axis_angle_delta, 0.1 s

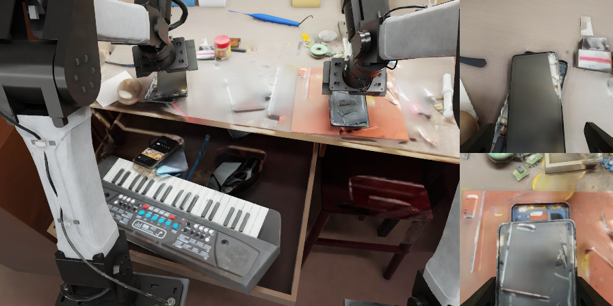R 472 -149 47, 52 -1 -86, 0 -100 1, 76. L 509 262 60, 57 15 -81, 25 -97 0, 91. Camera -85 -5 560, 57 14 -81, 14 -99 -8

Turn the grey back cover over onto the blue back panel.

right position: 1.1 -0.2 -0.4; rotation: 0.04 0.15 -0.99 0.3; gripper: 6.5
left position: -0.1 0.2 -0.9; rotation: -0.54 0.82 -0.19 0.3; gripper: 9.2
